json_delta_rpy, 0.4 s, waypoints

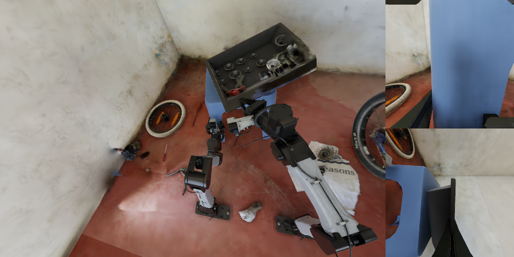R 382 34 511, 77 64 -1, 1 0 100, 4. L 483 206 243, 96 11 25, 11 -99 -2, 59. Camera -15 -5 998, 46 37 -81, 18 -93 -32

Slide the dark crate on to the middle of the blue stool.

{"right": {"position": {"x": 10.0, "y": 7.8, "z": 5.6}, "rotation": {"roll": 0.5, "pitch": -0.6, "yaw": -3.8}, "grip": 0.00}, "left": {"position": {"x": 0.0, "y": -0.2, "z": 0.0}, "grip": 0.45}}
